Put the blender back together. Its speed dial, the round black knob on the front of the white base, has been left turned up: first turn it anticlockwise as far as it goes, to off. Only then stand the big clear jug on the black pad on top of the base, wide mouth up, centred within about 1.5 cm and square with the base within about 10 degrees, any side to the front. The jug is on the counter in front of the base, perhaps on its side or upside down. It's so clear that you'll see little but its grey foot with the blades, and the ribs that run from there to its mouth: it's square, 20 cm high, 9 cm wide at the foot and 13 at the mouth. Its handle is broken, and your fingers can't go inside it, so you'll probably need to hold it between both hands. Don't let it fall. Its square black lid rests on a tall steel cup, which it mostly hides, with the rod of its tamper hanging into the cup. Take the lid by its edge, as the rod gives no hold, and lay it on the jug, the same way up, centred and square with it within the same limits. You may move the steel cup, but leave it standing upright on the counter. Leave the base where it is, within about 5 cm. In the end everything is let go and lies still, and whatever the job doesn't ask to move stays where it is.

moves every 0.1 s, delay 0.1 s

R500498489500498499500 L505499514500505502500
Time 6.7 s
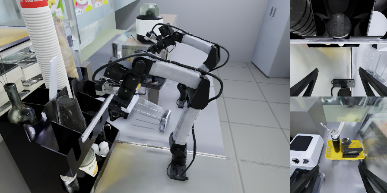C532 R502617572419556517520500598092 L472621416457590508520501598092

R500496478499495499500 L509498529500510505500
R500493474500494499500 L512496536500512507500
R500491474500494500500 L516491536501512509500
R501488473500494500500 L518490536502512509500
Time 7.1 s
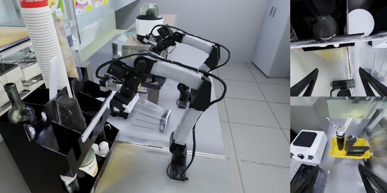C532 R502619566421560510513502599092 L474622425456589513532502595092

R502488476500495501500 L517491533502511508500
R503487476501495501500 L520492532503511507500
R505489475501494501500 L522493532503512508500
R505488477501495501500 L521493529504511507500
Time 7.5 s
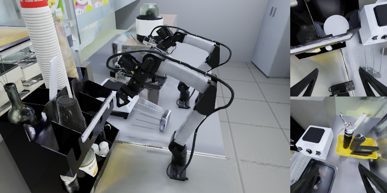C532 R503620556423564502505502600092 L480620438452585523547503588092

R506488477501495501500 L523492528504511507500
R507488476501494501500 L525492528505512507500
R507488480500495501500 L524494525505511506500
R508488480501495502500 L527493523506511506500
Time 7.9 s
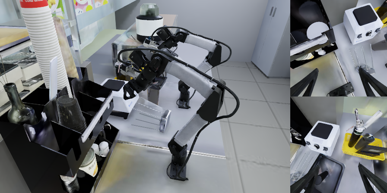C532 R505620548426567495495502600092 L487618449451580534560503580092

R509488480501495502500 L528493522506512506500
R509489481501495501500 L526494520506511505500
R508488486501496502500 L523494515505509504500
R507488489500497502500 L520496512505507503500
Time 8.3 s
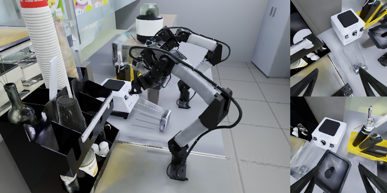C532 R508621540428569490487502599092 L496617457453575546572502570092

R506489491500498502500 L517496510504506503500
R505488492500498503500 L514496507504505503500
R505488493500498503500 L511496506504504503500
R505488494500499503500 L509497504503503502500
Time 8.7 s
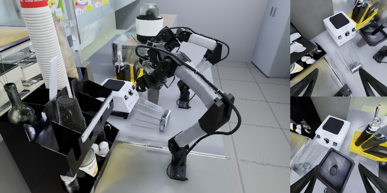C532 R509621537430570487483501599092 L502616461455572553577501563092

R504488495500499503500 L508497504503502502500
R503488497500500504500 L506497503502501502500
R501491499500500503500 L503496502
R499494499500499502500 L501495501502500501500
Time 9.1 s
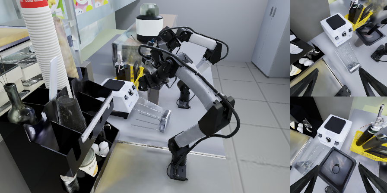C532 R510621535431571486481501598092 L504616463457571556579501561092

R499496499 L500494500
R500495499 L500494500
R500495499 L501494501
R500495499 L501494501
R500495499 L500494500
R500495499 L500494500
R500495499 L501494501
R500495499 L501494501
R499495499 L500494500
R499496499 L500494500
R499496499 L501494501
R499496499 L501494501
R499496499 L500494500
R499496499 L500494500
R499496499 L501494501
R499496499 L501494501
R500497499 L500494500
R500497499 L500494500
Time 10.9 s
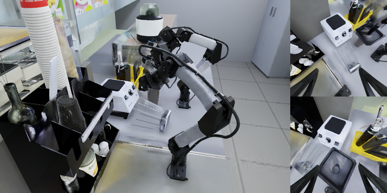C532 R510620535430570486481501598092 L504616463456571556579501561092

R500498499 L501494501
R500498499 L501494501
R500498499 L500494500
R500498499 L500494500
R500498499 L501494501
R500498499 L501494501
L500494500
L500494500
L501494501
L501494501
L500494500
L500494500
L501494501
L501494501
R501502497503497501500 L501498501502500499500
R501505493507495502500 L501502502503499496500
R502508492510493503500 L502506502504499494500
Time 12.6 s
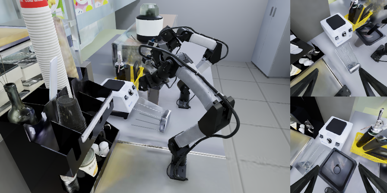C532 R510619533429569484478500598092 L504616463457571556579501561092

R502514495512494502500 L502510503504498493500
R502520493515493503500 L503513505505498490500
R502522488518491504500 L504515505505498488500
R502524487521490505500 L503518506505497487500
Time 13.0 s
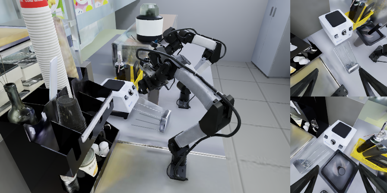C532 R512619528426564480466489594092 L504620463460573556577494563092

R501523488522490506500 L503519508505497486500
R501522490523491507500 L503520508505497485500
R501522490524491508500 L503520508505497485500
R501524489524491508500 L504519508506497485500
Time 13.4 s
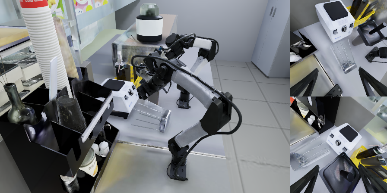C532 R513623519423561478452470583092 L504627464468576556572482566092

R501524489525491509500 L505518508506498485500
R502526489525492509500 L505517507506498485500
R501528489526492509500 L505517507506498485500
R501529491527492509500 L505516507506497486500
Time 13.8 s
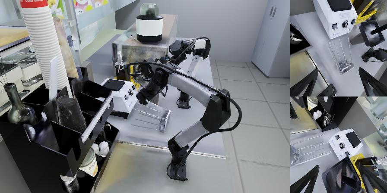C532 R515628511421556477445449566092 L504634466477578558566469568092

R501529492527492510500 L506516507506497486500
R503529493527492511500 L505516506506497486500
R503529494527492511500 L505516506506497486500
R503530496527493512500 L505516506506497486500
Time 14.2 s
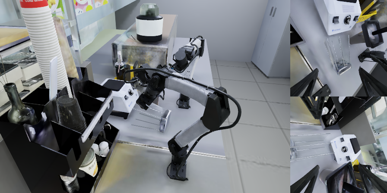C532 R517634504418552477444431546092 L505640467484578560558458570092

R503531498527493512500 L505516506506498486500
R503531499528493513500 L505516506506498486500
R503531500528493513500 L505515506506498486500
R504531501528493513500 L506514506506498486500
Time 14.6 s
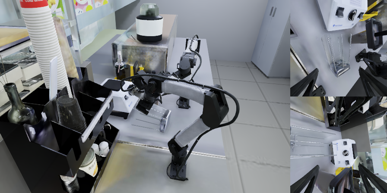C532 R519641499414545476450417524092 L505647468492577563549448570092

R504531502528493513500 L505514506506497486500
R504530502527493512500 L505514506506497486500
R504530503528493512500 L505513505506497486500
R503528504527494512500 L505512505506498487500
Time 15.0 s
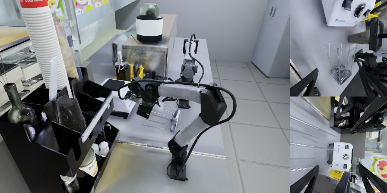C532 R521649495412540476459409500092 L506652469499575566539440570092

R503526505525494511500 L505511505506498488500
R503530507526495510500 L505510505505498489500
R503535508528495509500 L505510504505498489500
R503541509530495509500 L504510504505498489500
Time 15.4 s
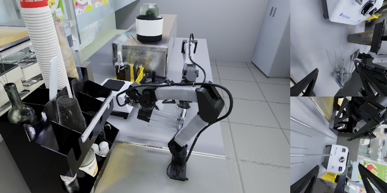C532 R523650492408529473474405485091 L506658469506572569528433568092

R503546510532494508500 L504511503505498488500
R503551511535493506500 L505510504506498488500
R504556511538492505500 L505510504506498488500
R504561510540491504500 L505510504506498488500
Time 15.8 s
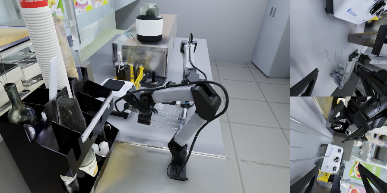C532 R524649490406520473486404476091 L507662470510570571520429567092

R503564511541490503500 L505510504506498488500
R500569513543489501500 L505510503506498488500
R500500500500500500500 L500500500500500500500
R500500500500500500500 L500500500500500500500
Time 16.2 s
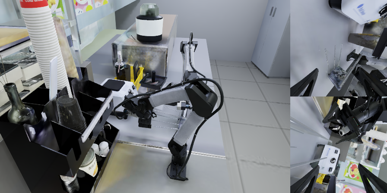C532 R524649488405515472493405470091 L507666470515566573511425565092

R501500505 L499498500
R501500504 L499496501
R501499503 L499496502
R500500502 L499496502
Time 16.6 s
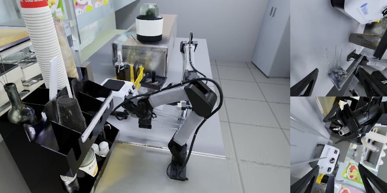C532 R525649488406517472493406467091 L507667470515567573510426566092

R499500503 L499496502
R499500503 L499496501
R499501503 L499496501
R502499506 L499496501
R507494512 L499496502
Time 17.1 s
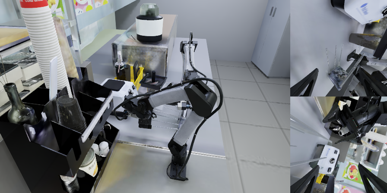C532 R525649488406517471493406467091 L507667470515567573510426566092

R510488518499501501500 L499496502
R508486519496502501500 L499496502
R503489514496504501500 L499496501
R500495508497504501500 L499496501
